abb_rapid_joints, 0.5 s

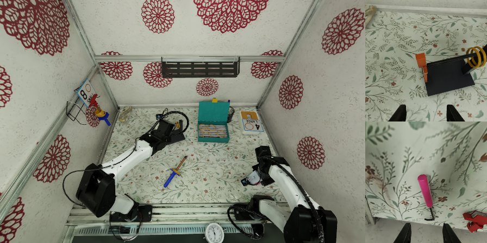R joints -7 59 34 -60 18 -114, 150 -374 75, 8 -33 -94, 96 28 -2, 34. L joints -32 83 60 -27 -28 -28, 364 167 192, 75 9 -66, 11 -99 -2, 43. Camera -127 54 885, 64 -1 -77, -1 -100 0
T_ROB_R: MoveAbsJ [-6.7,59.3,33.6,-59.9,18.0,-113.7], vmax, fine, tool0;
T_ROB_R: g_MoveTo 34.5;
T_ROB_L: MoveAbsJ [-32.2,83.0,60.5,-27.4,-28.0,-28.3], vmax, fine, tool0;
T_ROB_L: g_MoveTo 43.2;

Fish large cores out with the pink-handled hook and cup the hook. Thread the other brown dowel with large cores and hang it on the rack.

T_ROB_R: MoveAbsJ [-6.4,58.6,32.4,-59.5,20.2,-114.5], vmax, fine, tool0;
T_ROB_R: g_MoveTo 34.0;
T_ROB_L: MoveAbsJ [-35.8,72.9,54.2,-37.1,-18.9,-21.0], vmax, fine, tool0;
T_ROB_L: g_MoveTo 43.9;
